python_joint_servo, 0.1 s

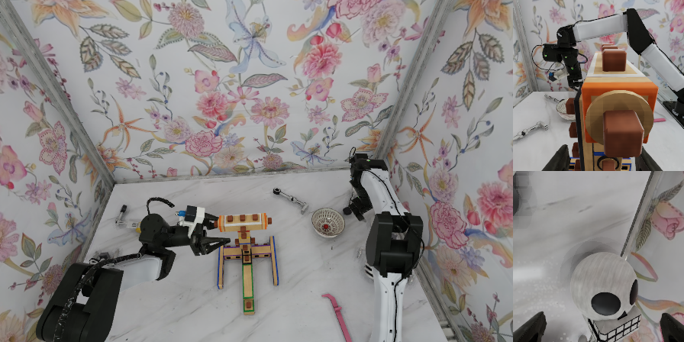R joints -8 136 126 -77 30 -22, 457 -457 91, -3 -50 -87, 23 -85 48, 92. L joints -15 106 50 68 75 -12, 339 47 222, 0 -100 5, -100 0 0, 54. Camera -60 -28 866, 70 -3 -72, -6 -100 -2
right.servo_j([-0.148, 2.381, 2.204, -1.339, 0.515, -0.386])
right.gripper.move(0.092)
left.servo_j([-0.257, 1.853, 0.873, 1.184, 1.311, -0.202])
left.gripper.move(0.054)

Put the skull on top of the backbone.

right.servo_j([-0.149, 2.381, 2.184, -1.345, 0.544, -0.378])
right.gripper.move(0.093)
left.gripper.move(0.053)
